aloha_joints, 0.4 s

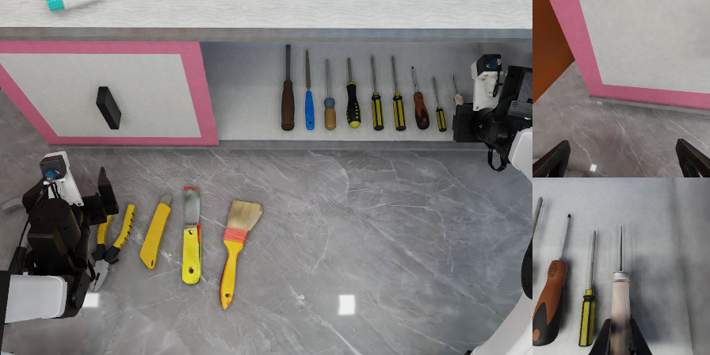R joints -12 111 73 -12 -9 -9, 494 -379 77, 64 2 -77, 1 -100 -2, 17. L joints -1 90 15 58 -13 -2, 361 339 84, 92 22 -34, 20 -98 -7, 96. Camera -1 -9 879, 42 1 -91, 0 -100 -1
[-0.019, 1.572, 0.254, 1.009, -0.228, -0.028, 1.00, -0.201, 1.938, 1.280, -0.204, -0.152, -0.158, 0.18]

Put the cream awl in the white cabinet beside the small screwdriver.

[-0.019, 1.572, 0.254, 1.009, -0.228, -0.028, 1.00, -0.200, 2.006, 1.301, -0.131, -0.142, -0.165, 0.00]
